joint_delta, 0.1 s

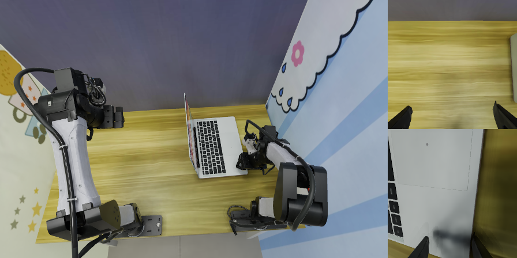R joints -11 78 34 -40 -20 -12, 213 -210 21, 16 32 -93, 7 -95 -31, 45. L joints 13 77 99 -85 7 11, 274 270 311, 47 -1 -88, 1 -100 2, 92. Camera -127 0 867, 54 -1 -84, -5 -100 -2

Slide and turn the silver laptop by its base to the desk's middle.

R565467478499431565499
